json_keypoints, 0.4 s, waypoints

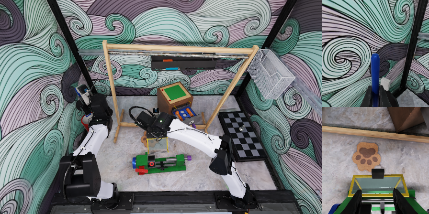R 292 88 192, 50 4 -87, 8 -100 0, 43. L 400 466 344, 56 83 1, 83 -56 0, 9. Camera -128 68 888, 65 0 -76, -1 -100 0
{"right": {"points": [232.1, 83.0, 296.5, 289.1, 119.2, 192.4, 294.0, 56.3, 192.3]}, "left": {"points": [333.0, 366.4, 342.6, 412.1, 457.7, 344.3, 388.5, 473.7, 344.4]}}

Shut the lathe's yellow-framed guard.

{"right": {"points": [255.0, 83.0, 249.3, 311.3, 119.5, 144.7, 316.7, 55.6, 145.0]}, "left": {"points": [332.9, 366.5, 342.8, 408.5, 460.2, 344.6, 391.9, 471.4, 344.6]}}
